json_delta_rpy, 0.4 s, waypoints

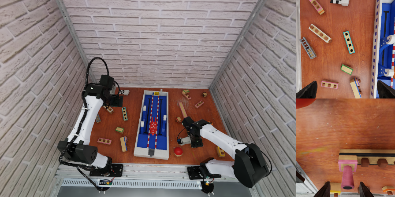R 163 -271 70, 1 -27 -96, 100 8 -1, 42. L 329 270 285, 43 0 -90, -1 -100 0, 91. Camera -118 50 890, 63 1 -78, 2 -100 1

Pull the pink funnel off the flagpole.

{"right": {"position": {"x": 3.0, "y": -1.4, "z": -15.1}, "rotation": {"roll": 0.1, "pitch": -0.5, "yaw": -0.2}, "grip": 0.45}, "left": {"position": {"x": 0.0, "y": 0.0, "z": -0.1}, "rotation": {"roll": -0.1, "pitch": -0.1, "yaw": 0.1}}}
